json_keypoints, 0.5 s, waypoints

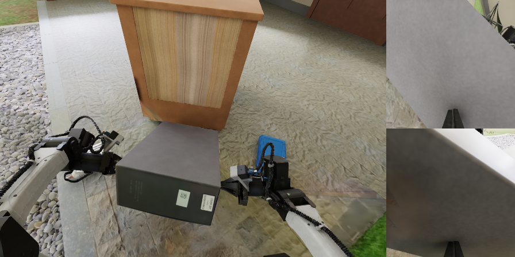R 235 -129 242, 15 96 -23, 99 -16 -1, 0. L 303 170 241, 5 -93 -36, -31 -36 88, 0. Camera 27 -6 789, 63 -7 -77, -3 -100 6
{"right": {"points": [216.3, -244.9, 269.3, 224.7, -127.8, 242.4, 244.4, -131.0, 242.1]}, "left": {"points": [296.8, 282.0, 285.0, 300.2, 166.7, 250.1, 306.4, 174.0, 232.5]}}

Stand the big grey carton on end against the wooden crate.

{"right": {"points": [260.0, -247.1, 340.9, 274.8, -128.8, 323.6, 294.2, -133.3, 320.9]}, "left": {"points": [325.6, 254.9, 353.0, 331.0, 136.7, 330.9, 333.4, 142.1, 311.8]}}
